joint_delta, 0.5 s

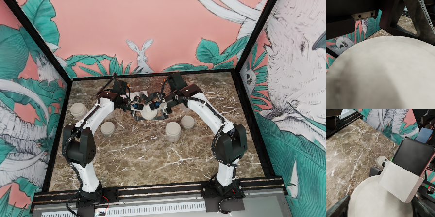R joints 29 107 101 -51 -53 -80, 329 23 258, -10 86 -50, 85 34 41, 82. L joints -22 113 92 -45 66 92, 363 24 200, -13 -92 -38, -86 29 -42, 84. Camera -82 -28 992, 49 -1 -87, -6 -100 -2

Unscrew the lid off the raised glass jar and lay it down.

R501495493483487501483 L500509489440519509481
